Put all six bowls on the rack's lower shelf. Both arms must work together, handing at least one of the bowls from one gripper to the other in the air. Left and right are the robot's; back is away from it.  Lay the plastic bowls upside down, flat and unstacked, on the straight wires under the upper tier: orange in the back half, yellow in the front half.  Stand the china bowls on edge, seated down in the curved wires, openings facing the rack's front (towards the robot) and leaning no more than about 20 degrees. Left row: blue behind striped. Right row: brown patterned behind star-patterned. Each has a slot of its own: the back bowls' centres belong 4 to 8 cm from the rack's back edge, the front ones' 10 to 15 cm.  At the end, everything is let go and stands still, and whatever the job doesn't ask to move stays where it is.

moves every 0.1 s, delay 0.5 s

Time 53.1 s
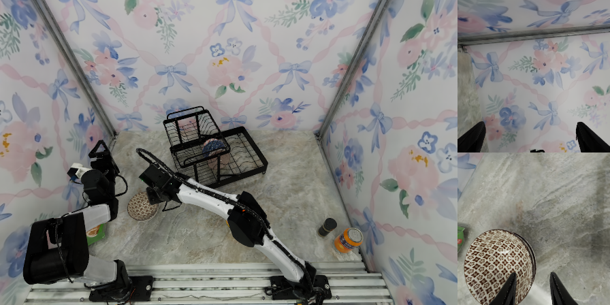C550 R431699360452581535582528550036 L384662386468490594512401494093

R496505497
R496504497
R497504497
R497504498
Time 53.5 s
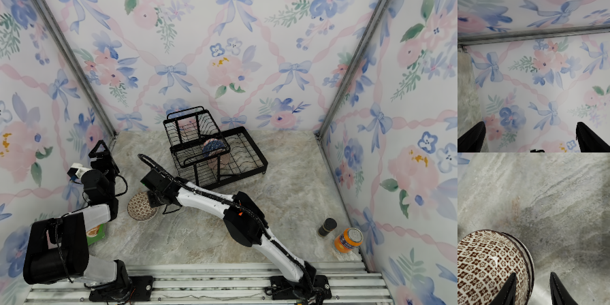C550 R430705360452581534582529549034 L384662386468490594512401494093

R497505498499498501491
R498505498499499500491
R499503498499499500495
R500502499
hold
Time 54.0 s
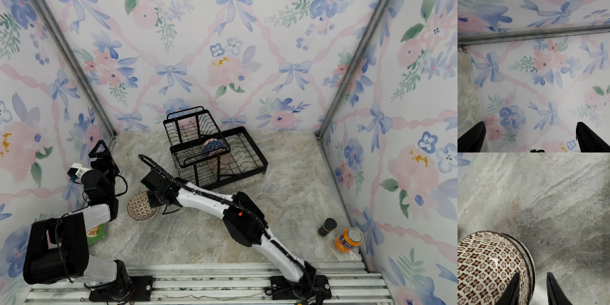C550 R429706360451580534582530549028 L384662386468490594512401494093

hold
R501499500500500500481
R501499500500500499481
R501499500500500499494
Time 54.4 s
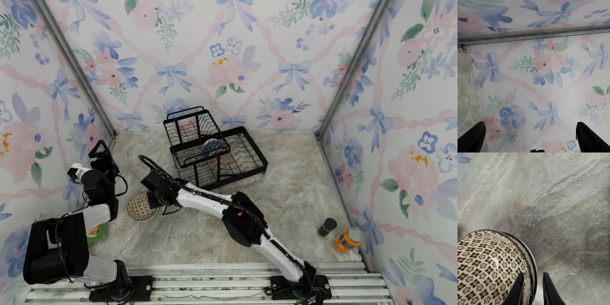C550 R429707360450580532581531549020 L384662386468490594512401494093

hold
hold
hold
R507491497499500496496
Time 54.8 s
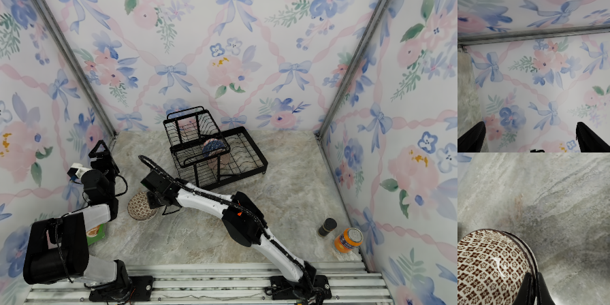C550 R428707359450580532581531550005 L384662386468490594512401494093

R512484494497500493496
R502464501501500498496
R489445509507499506496
R492434506514494509496
R501431499518489509496
R517432490522485507496
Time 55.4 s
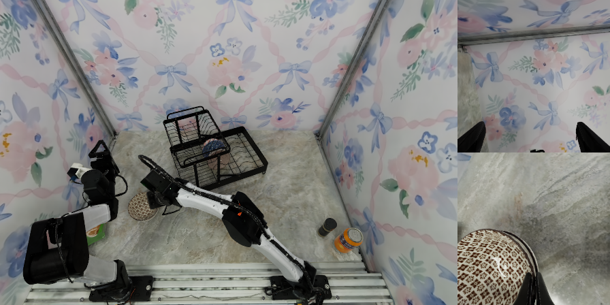C550 R429707359451582531582530549005 L384662386468490594512401494093

R522419487526482509496
R509419493523486513496
R495428501519490515496
R500441502518490513496
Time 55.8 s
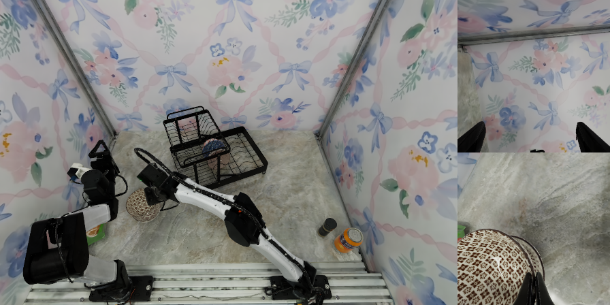C550 R430700359452582531581527552005 L384662386468490594512401494093

R516453497518488509496
R525453494518487507496
R526441498520486510496
R525434506522486513496
